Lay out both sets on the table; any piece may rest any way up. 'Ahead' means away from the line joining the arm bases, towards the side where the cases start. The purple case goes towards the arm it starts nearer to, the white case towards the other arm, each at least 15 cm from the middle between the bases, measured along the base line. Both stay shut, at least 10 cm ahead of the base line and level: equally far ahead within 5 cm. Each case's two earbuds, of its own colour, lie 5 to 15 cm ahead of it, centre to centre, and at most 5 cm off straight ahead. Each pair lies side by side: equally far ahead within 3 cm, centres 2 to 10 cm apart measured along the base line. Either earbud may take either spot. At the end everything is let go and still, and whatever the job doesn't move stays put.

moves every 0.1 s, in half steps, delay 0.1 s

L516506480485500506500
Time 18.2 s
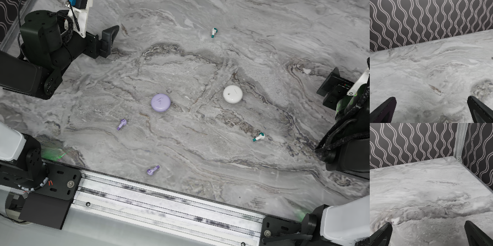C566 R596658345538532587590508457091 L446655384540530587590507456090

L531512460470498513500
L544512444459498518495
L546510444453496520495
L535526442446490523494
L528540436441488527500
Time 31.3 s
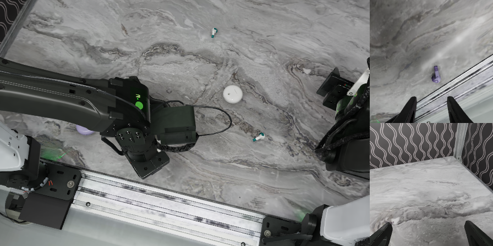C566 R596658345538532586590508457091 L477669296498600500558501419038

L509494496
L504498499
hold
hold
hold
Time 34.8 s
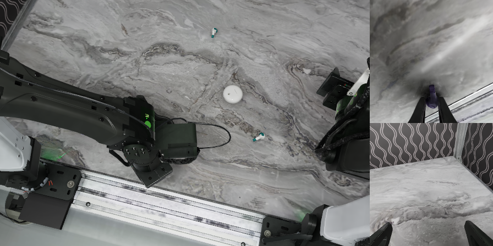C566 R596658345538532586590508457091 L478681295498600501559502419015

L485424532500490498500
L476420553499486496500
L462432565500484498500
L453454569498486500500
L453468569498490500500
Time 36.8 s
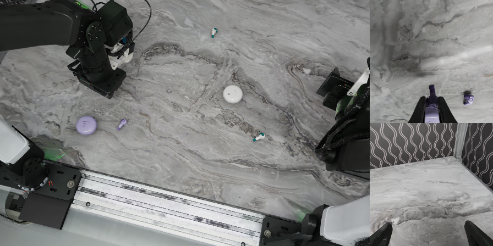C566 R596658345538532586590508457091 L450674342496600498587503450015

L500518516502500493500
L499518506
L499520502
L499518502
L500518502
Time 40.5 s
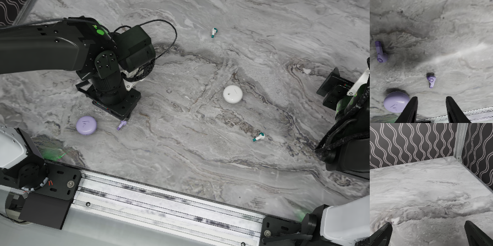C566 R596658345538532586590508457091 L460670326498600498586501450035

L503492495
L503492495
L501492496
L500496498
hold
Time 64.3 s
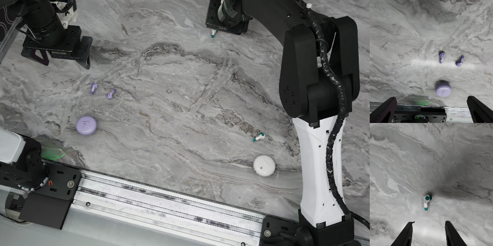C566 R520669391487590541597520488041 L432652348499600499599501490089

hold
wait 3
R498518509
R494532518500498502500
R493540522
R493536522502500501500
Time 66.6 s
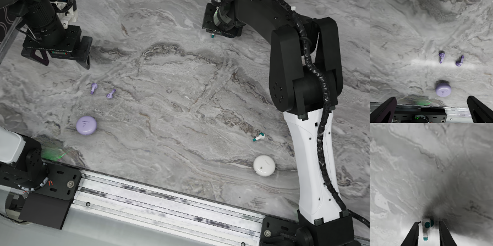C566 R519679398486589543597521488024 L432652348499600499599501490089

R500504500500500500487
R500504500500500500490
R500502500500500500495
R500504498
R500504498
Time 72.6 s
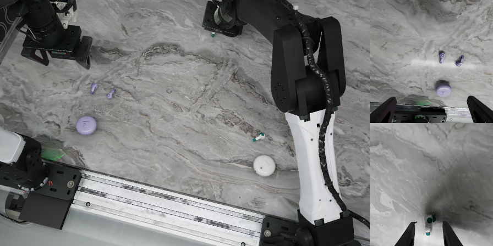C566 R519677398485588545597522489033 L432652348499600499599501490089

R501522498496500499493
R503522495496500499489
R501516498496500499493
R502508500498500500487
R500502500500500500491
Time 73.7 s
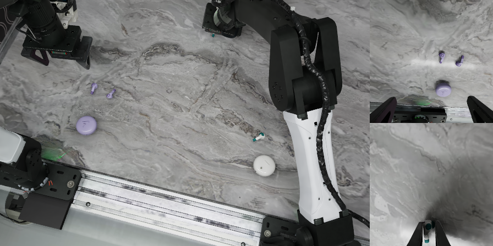C566 R519680399485589544597521489015 L432652348499600499599501490089

R523434435492510500500
R532424418488514501500
R534420420490518502500
R538436417490520502500
R542458410488522501500
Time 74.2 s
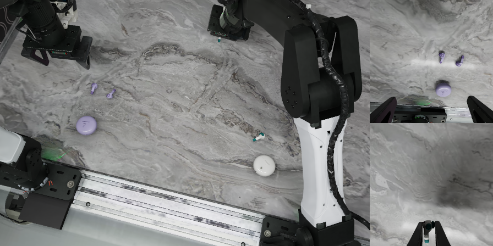C566 R523672387488592538597520483015 L432652348499600499599501490089

R545474405484522500500
R543478407485522499500
R543476407486522501500
R545476405486522501500
R543476405486524501500
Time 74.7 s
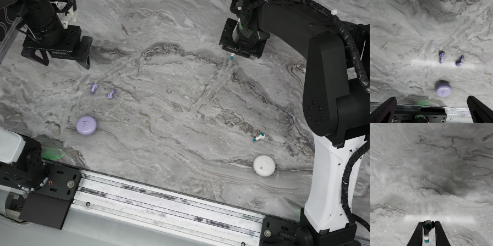C566 R531670370492595529594517471015 L432652348499600499599501490089

R543480405486524501500
R542484403485522499500
R544486401485522499500
R543486399484522500500
R543486399484522500500
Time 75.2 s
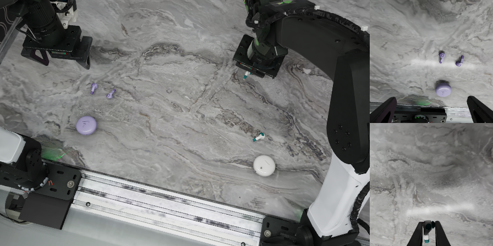C566 R538668354495598522590514459015 L432652348499600499599501490089

R543488399484522500500
R543492395481522498500
R542494393479522499500
R542498391479520499500
R541502389480520501500
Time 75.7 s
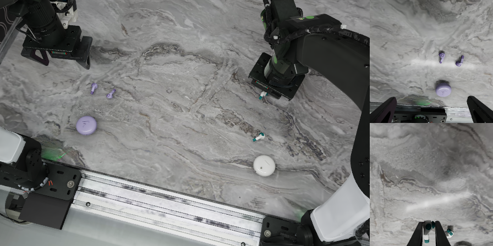C566 R546666338498599514585509448015 L432652348499600499599501490089

R541504387480520501500
R534518401480520501500
R525530416480518501500
R516540430482516502500
R512536439484514502500
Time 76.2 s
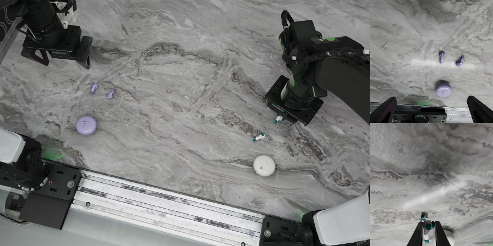C566 R554669323500600504579503438015 L432652348499600499599501490089

R508524455490510502500
R501520469495508503500
R498520476497506505500
R497522478497506505500
R497522478497504503500
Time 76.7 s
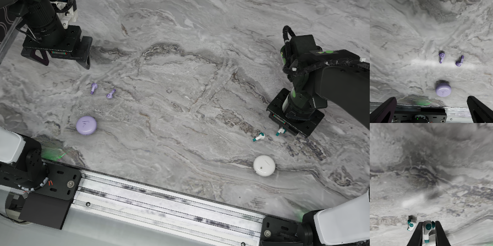C566 R556674319500600500576500435015 L432652348499600499599501490089

R497524480495504503500
R497526478495504503500
R498524476492504502500
R498524474492504502500
R498518474492504502522
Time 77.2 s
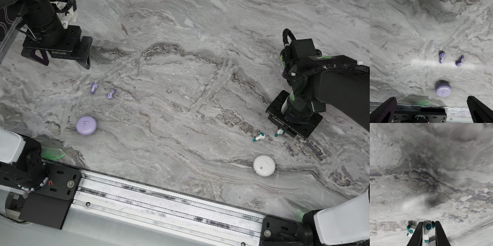C566 R556676319500600502576501435015 L432652348499600499599501490089

R498516474492504502522
R498514474490504502515
R497514472490504502500
R497512472490504502500
R498510476492502502500
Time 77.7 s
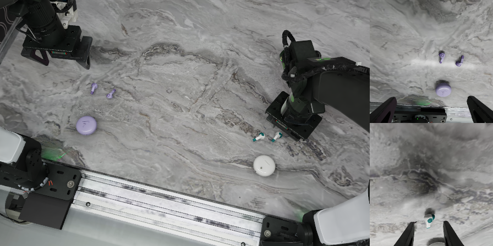C566 R555677319500600502576501434036 L432652348499600499599501490089

R498506484494502501500
R498502492
R499500496
R501500496
R501500496
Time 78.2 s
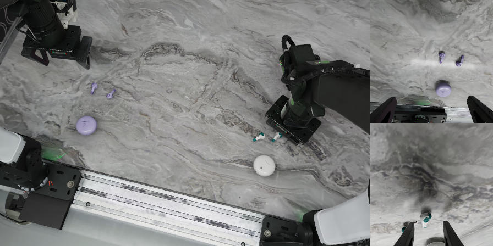C566 R555678317499600500575501433036 L432652348499600499599501490089

hold
hold
hold
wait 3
R502472501
R506444501
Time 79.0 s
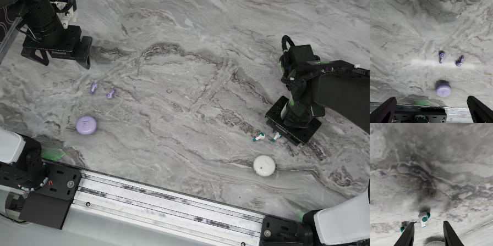C566 R555678316499600498575500433036 L432652348499600499599501490089

R524412506502500500516
R539386517506500501516
R557386515506498501537
R569396504502494500529
R567414496498492500526
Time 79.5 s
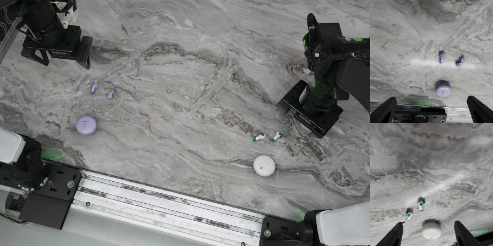C566 R562663318499600500572500431072 L432652348499600499599501490089

R561424496498490500511
R536446497500488500506
R514466499502488500500
R502482500502490500500
R499484504504494499500
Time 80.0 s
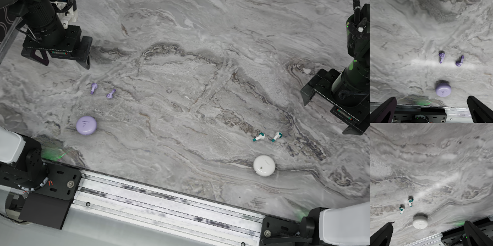C566 R572654317499600497573499431090 L432652348499600499599501490089

R499484506506496501500
R500484508506496501500
R500484510506496501500
R500486510506498499500
R501490506
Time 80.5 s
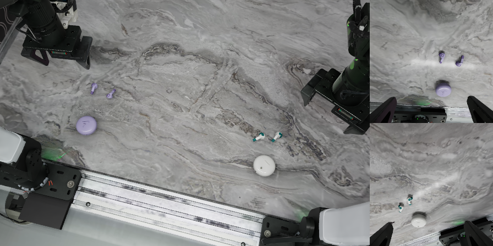C566 R572653318499600497574499433090 L432652348499600499599501490089

R500496502
hold
hold
hold
hold
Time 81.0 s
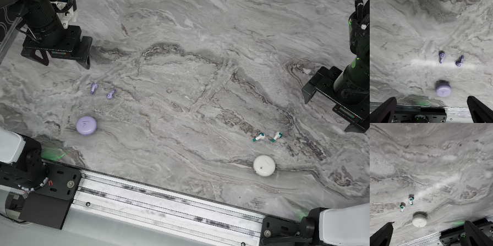C566 R572652318499600499574500433090 L432652348499600499599501490089

hold
hold
hold
hold
hold
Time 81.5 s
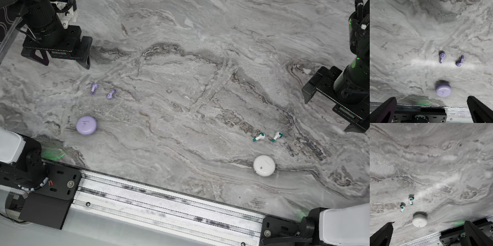C566 R572652318499600499574500433090 L432652348499600499599501490089

hold
hold
hold
hold
hold
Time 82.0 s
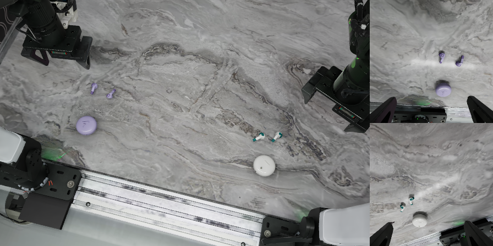C566 R572652318499600499575500433090 L432652348499600499599501490089

done
